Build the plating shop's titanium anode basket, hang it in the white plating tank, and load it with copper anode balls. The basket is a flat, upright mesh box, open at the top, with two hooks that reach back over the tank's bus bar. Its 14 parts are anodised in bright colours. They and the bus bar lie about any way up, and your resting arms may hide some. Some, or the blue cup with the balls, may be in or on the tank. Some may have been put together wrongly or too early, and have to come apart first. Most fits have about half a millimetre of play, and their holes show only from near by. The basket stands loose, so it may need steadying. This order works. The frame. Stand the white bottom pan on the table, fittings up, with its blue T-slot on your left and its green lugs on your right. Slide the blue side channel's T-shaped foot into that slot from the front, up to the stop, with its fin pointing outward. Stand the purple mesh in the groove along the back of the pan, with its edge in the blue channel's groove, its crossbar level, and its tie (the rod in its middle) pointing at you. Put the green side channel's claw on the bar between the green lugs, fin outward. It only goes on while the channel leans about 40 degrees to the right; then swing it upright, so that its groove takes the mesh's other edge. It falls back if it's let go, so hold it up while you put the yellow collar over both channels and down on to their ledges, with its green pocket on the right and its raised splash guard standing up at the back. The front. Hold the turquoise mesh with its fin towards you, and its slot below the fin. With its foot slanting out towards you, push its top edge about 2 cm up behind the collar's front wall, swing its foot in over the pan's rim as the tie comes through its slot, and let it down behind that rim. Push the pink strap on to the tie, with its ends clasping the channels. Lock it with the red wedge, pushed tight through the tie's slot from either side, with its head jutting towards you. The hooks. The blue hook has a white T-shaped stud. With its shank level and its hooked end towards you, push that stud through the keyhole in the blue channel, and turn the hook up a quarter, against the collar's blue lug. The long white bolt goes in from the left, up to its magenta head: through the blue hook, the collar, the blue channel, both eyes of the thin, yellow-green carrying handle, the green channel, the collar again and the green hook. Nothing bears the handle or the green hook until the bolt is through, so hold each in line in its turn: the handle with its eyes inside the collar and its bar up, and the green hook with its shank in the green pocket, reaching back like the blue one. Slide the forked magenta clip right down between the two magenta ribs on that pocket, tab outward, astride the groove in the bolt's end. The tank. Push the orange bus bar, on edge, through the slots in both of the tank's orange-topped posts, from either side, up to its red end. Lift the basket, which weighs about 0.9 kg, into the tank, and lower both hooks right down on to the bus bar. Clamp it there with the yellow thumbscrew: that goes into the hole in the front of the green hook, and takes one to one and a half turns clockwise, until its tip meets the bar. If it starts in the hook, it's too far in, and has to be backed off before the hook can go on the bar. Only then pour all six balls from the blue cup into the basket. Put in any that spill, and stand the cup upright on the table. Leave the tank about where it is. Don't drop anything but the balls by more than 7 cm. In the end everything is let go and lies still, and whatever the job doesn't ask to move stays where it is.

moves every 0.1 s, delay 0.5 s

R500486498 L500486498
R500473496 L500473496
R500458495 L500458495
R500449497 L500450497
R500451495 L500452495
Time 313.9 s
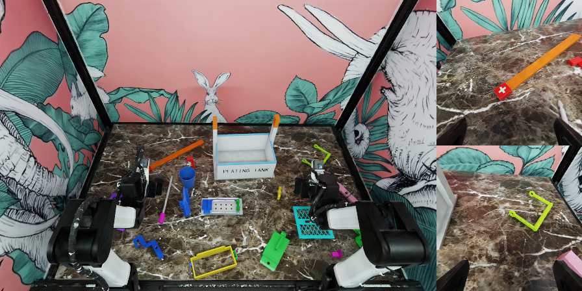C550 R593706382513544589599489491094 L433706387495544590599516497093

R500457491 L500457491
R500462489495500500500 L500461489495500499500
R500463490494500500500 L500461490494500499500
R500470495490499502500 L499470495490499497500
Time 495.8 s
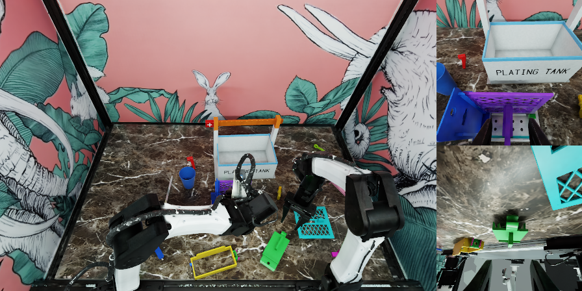C550 R563707336467582454583503445042 L517690363497549587600500503037

R499497488494500500500 L458489515484502509500
R500497492496500500500 L463495510484503508500
R500498496 L463497507484503508500
R501499498 L463496505484504507500
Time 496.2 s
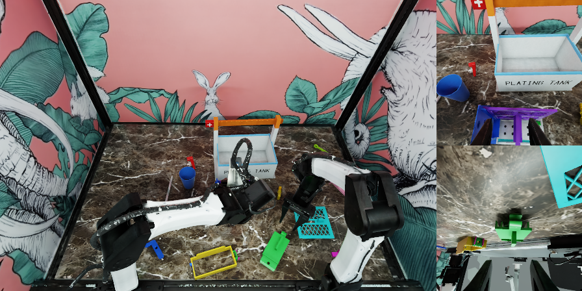C550 R562707336464581454582504443042 L512679366494551586600502506037

L462494505484504506500
L457494504483504504500
L456496501483504503500
L457499498483504502500
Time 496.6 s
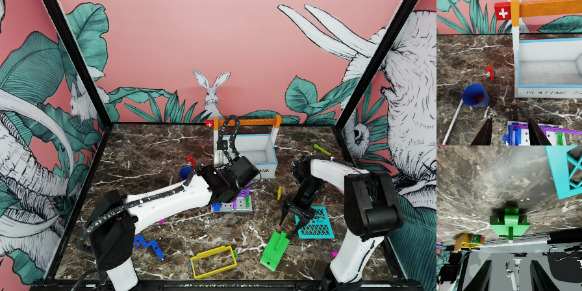C550 R561706333464579450582501442042 L499674374487558580599509509037

L468515495485505501500
L479529494487505500500
L487540493489506500500
L493537494491505499500
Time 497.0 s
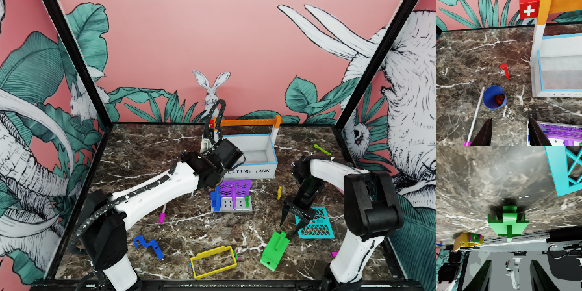C550 R561706333464578449582501442042 L487672378483567573598515509037

L496529496494504498500
L496522498497503496500
L496522497497503497500
L496519496497503497500
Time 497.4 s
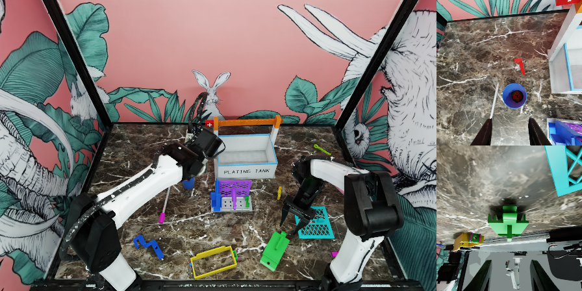C550 R561706333464578449582501442042 L475675379480574565598519508037

L497514497497502496500
L498512497498502496500
L497511497498502497500
L497512496497502497500
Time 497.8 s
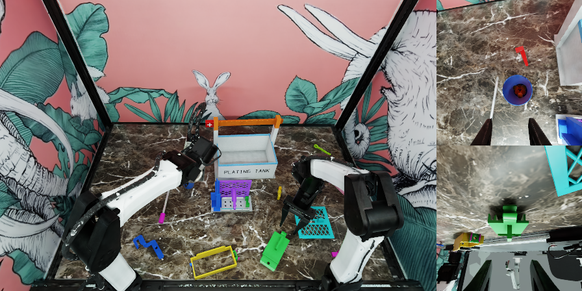C550 R561706333464578449582501442042 L473685378481577561598521505037

L497512496497502497500
L497511495497502497500
L498509495497502497500
L499506495497502497500
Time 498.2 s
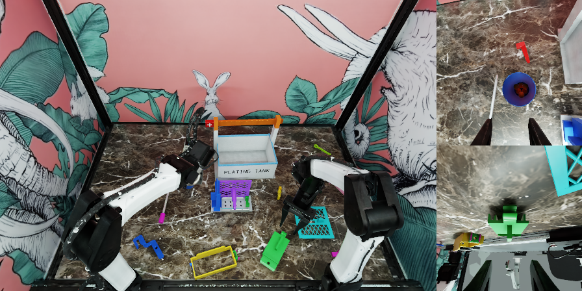C550 R561706333464578449582501442042 L472689378481578560598520504037

L499504496498501497500
L499504495498501497500
L499504495498501498500
L499503496498501498500
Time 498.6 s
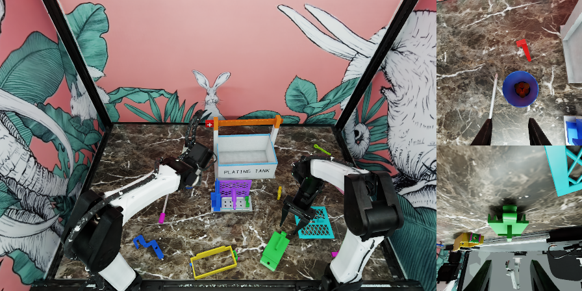C550 R561706333464578449582500442042 L471691378481578560598520504037

L500502498
L500502498
L500502499
hold
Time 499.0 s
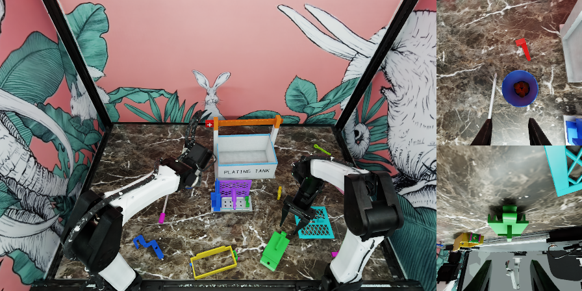C550 R561706333464578449582500443042 L471692378483578560598519504037

hold
hold
hold
R494508493
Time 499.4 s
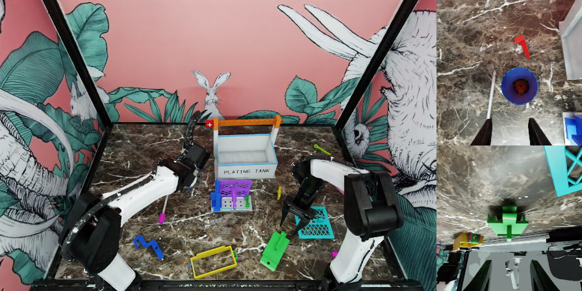C550 R561706333464578449582500443042 L471692377484580558598517503037

R490514487499500500500
R488518483
R488514487
R488512493501502502500
R489509496502503502500
R490508496502503502500
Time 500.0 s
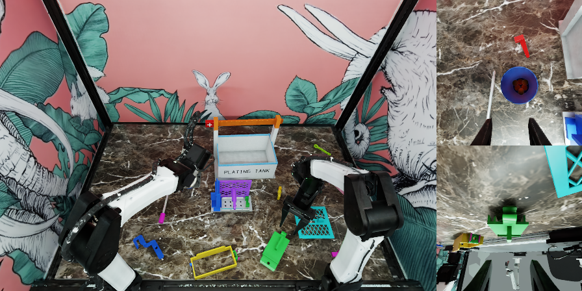C550 R561707332465578449582500443042 L471693377484580558598517503037

R492505497501503502500
R492504498501503502500
R492504498501502502500
R491505495
